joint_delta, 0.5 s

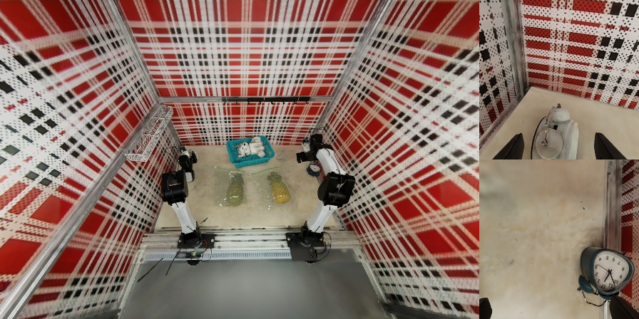R joints -11 109 99 -51 2 -16, 464 -399 168, 46 -13 -88, 3 -99 16, 94. L joints 13 114 58 48 -1 -5, 541 434 146, 96 24 -15, 25 -96 9, 62. Camera -136 66 883, 64 -1 -77, -1 -100 0

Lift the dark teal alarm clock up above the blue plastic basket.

R408538489491475587501 L500500500500500500501
